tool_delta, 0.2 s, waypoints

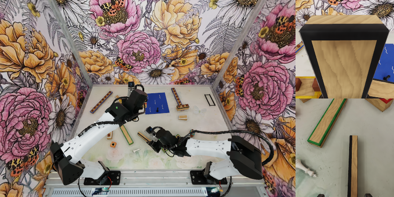R 22 782 314, -62 67 41, 57 2 82, 43. L -80 557 464, -9 50 86, 100 1 10, 31. Camera 866, 1 77 64, 100 -1 0

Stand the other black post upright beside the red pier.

R482510500493492501499 L500500500499499500469
